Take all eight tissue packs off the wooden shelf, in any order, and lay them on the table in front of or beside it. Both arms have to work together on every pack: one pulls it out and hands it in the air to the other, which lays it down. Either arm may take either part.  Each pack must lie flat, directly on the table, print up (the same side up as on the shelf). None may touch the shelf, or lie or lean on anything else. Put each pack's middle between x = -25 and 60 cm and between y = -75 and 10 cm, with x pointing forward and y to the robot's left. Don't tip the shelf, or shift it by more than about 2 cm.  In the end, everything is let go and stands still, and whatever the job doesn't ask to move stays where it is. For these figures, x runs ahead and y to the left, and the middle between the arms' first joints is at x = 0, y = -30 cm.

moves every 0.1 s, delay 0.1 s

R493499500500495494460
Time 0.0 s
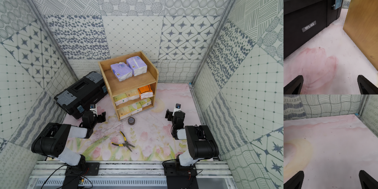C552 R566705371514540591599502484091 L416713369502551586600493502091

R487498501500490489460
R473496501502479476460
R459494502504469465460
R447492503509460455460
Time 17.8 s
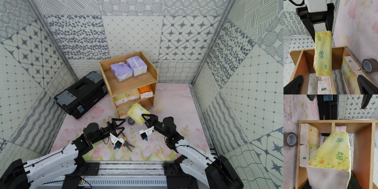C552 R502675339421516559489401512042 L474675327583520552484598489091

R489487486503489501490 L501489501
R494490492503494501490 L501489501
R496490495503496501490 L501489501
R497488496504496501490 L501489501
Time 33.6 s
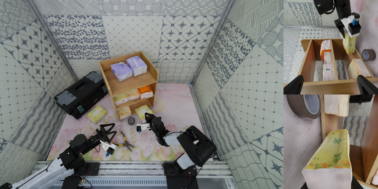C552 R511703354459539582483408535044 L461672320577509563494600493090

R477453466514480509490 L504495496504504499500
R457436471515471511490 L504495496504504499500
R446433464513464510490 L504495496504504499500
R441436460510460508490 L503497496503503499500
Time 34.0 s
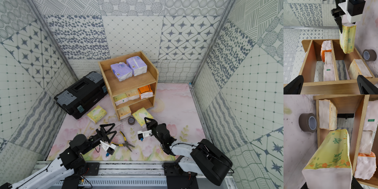C552 R508695344446529579485404525044 L462671320577508563494600494090

R440438458508458507490 L502499498
R452450463506465505490
R463461468505471504490
R478474477505481503490
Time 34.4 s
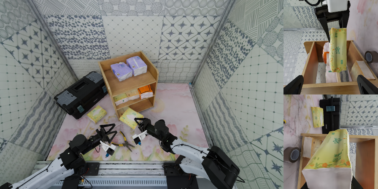C552 R492679334419518556487402513043 L462670319579506561495600496090

R487480486505488503490
R493482492505492503490
R495481495505494503490
R495481497505496503490
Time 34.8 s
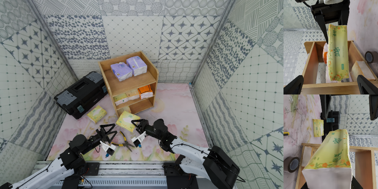C552 R487677329413519545485402512043 L462670319579506561495600497090

R496480498506497504490
R496478499506497504490
R496478499506497504490
R496478499506497504490
R496478499506497504490
R496478499506497504490
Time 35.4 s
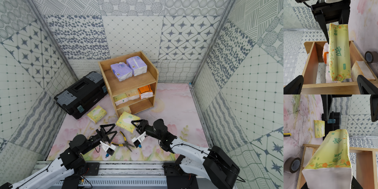C552 R487678329412520544484402513043 L462671319579506561495600497090

R497480499506497504490
R498485499504498503490
R500491500503499502490
R500494501
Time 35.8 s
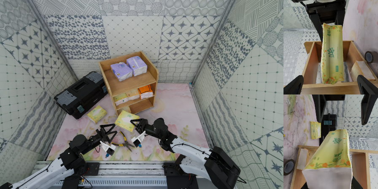C552 R486674328411516542486401509043 L462671319579506561495600497090

R500495501
R501495501
R501495501
R501495501
R500495501
R500495501
R501495501
R501495501
R500495501
R500495501 L506501504498500503500
R501495501 L512502508496499505500
R501495501 L522501515493498509500
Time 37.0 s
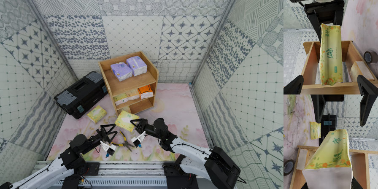C552 R486674328411516542486401509043 L463673319580509560492600494090

R501495501 L527491522494495509500
R500495501 L525482525496494506500
R501495501 L520482524497493504500
R501495501 L509484517499493501460
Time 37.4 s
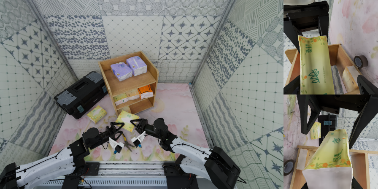C552 R486674328411516542486401509043 L473677323577528557477596484090

R500495501 L502485510500495499460
R500493501 L498490506500496499460
R500492502502501503490 L497499504499496501460
R500493502502501502460 L497498504499497501460
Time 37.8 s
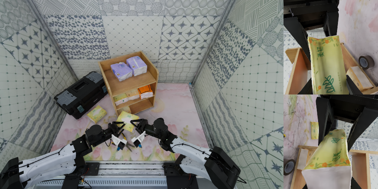C552 R486674328411517542486401509039 L475674326576527559478596484045

R500493501502500502461 L497498504499497501460
R500493501502500502461 L497498504499497501460
R500493501 L497498504499497501460
R501493501502500502540 L497498504499497501490
R501493501502500502540 L497498504499497501490
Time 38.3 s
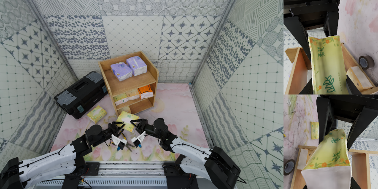C552 R486674328411517542486401509039 L475674326576527559479596483044

R501494500502500502539 L497498504499497501490
R501497500501500501508 L498495504
R513500495 L499493504
R526500489 L500493503
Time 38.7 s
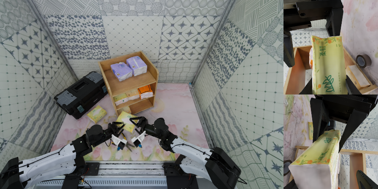C552 R486672328410514541487401507082 L475675326575530560477595482043

R536503483 L491494495
R539510481 L482499487
R525516486496499497500 L469504479497494504490
R511528491492499494500 L462507475494490507490
